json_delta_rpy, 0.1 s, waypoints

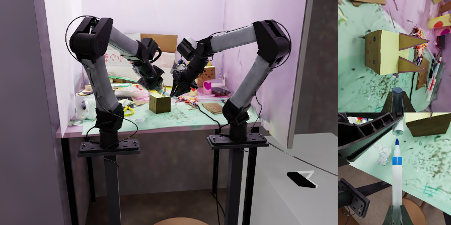R 179 -19 126, 23 54 -81, 33 -83 -45, 10. L 284 33 125, 54 -39 -74, 33 -71 62, 13. Camera -1045 146 510, 93 -11 -35, -12 -99 0

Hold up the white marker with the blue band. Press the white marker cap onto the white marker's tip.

{"right": {"position": {"x": -0.2, "y": -0.3, "z": -0.8}, "rotation": {"roll": 0.0, "pitch": -0.1, "yaw": 0.2}, "grip": 0.00}, "left": {"position": {"x": 0.7, "y": 1.9, "z": -2.9}, "rotation": {"roll": 0.5, "pitch": 0.3, "yaw": 0.4}, "grip": 0.00}}
